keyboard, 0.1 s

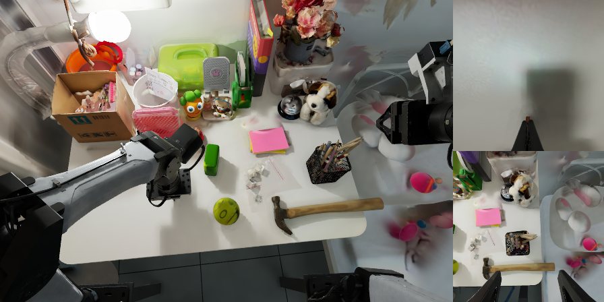R 317 417 246, -5 87 49, 100 1 7, 63. L -129 700 190, -3 100 -4, 99 4 11, 3. Camera 721, 1 91 41, 100 -2 0

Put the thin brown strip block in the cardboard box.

R> a25 f12 w8 k1 q2 j1 x10 L> a6 r18 w14 i5 e1 x3
